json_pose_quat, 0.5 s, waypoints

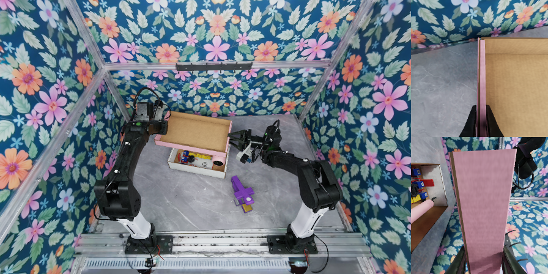R 400 -54 236, 21 98 0, 0 0 100, 41. L 472 270 251, 69 -15 -71, -21 -98 0, 10. Camera -107 50 910, 61 1 -79, 0 -100 -2
{"right": {"position": [0.400, -0.054, 0.236], "rotation": [0.077, 0.075, 0.704, 0.702], "gripper": 0.041}, "left": {"position": [0.472, 0.270, 0.251], "rotation": [0.039, 0.918, -0.099, 0.381], "gripper": 0.010}}

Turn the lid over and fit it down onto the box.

{"right": {"position": [0.401, -0.054, 0.236], "rotation": [0.077, 0.074, 0.703, 0.703], "gripper": 0.034}, "left": {"rotation": [0.038, 0.918, -0.099, 0.382], "gripper": 0.000}}
